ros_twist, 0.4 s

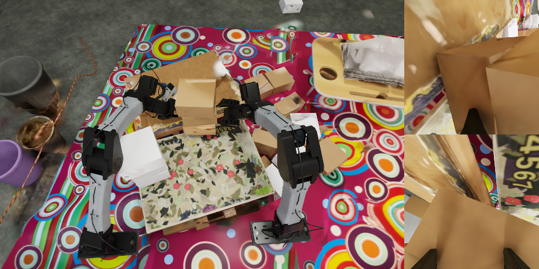R 461 -126 103, 35 66 -67, -91 8 -40, 64. L 482 25 91, 3 -79 -62, -23 -61 76, 0. Camera -45 -33 933, 45 -2 -89, -7 -100 -1

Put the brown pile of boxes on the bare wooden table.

right_twist: {linear: {x: 0.077, y: 0.075, z: -0.003}, angular: {x: -0.03, y: 0.01, z: 0.07}}
right_gripper: {position: 0.064}
left_twist: {linear: {x: 0.071, y: 0.060, z: -0.023}, angular: {x: -0.02, y: 0.01, z: 0.24}}
left_gripper: {position: 0.000}
